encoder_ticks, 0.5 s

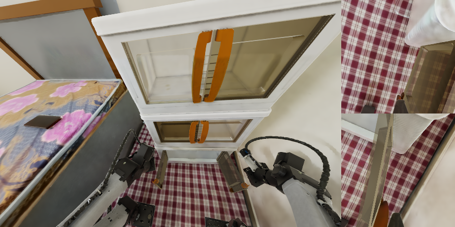R joints -34 74 50 -51 -19 -60, 245 -331 292, 39 13 -91, 46 -88 7, 0. L joints -18 58 39 -51 -10 -36, 213 190 286, 38 6 -92, 32 -94 7, 0. Camera 55 -4 885, 69 16 -71, 15 -99 -7
1658,2895,2622,1472,1836,1361,0,1845,2710,2497,1467,1939,1640,0

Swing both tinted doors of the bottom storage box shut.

1702,2959,2539,1594,1780,1254,0,1646,2751,2389,1636,1829,1331,0
